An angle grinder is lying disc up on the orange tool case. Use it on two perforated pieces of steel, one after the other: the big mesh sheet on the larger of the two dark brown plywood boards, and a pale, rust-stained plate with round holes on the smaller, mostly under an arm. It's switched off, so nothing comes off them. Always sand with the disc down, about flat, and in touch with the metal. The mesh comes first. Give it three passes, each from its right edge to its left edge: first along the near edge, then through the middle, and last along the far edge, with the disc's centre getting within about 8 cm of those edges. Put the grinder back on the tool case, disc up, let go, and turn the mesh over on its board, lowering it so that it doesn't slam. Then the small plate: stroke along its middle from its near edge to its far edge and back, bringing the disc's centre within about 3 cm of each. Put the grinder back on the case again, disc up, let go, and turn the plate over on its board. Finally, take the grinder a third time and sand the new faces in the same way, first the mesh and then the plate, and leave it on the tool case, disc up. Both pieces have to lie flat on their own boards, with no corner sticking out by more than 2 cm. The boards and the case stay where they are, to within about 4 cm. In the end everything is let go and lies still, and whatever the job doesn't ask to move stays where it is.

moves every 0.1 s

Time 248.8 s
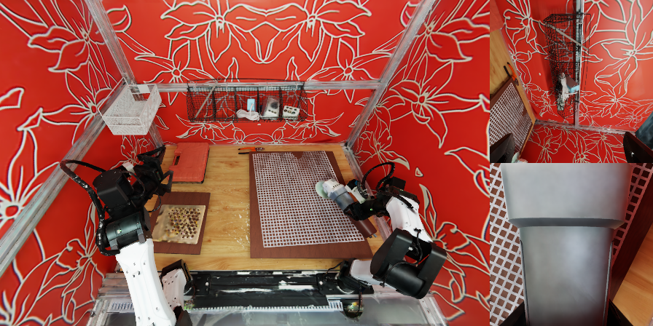C549 R613693353477589539591505541055 L442616358526515595503401514094

R552461550525508478490
R550463549525508479490
R554467550524510480490
R550472546521509482490
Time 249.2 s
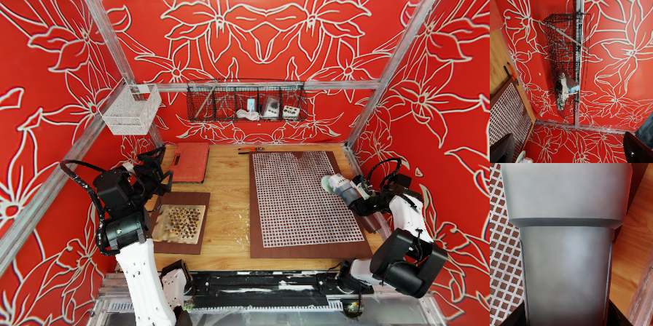C549 R618689357484588544593499536055 L442616358526515595503401514094

R549474544520510483490
R549472543520510483490
R549470544521509482490
R549468545522508481490
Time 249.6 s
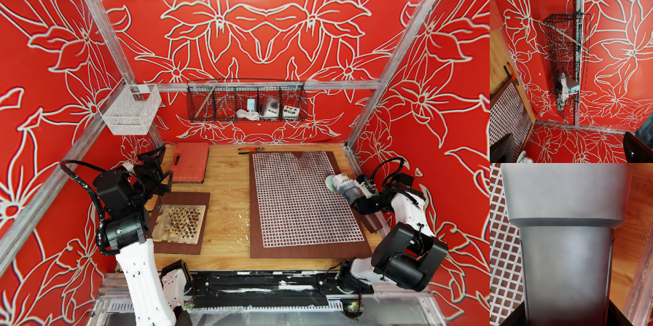C549 R622691358486589543596501529055 L442616358526515595503401514094

R547468545523507480490
R546468543522507480490
R546468542522507480490
R546468542521507481490
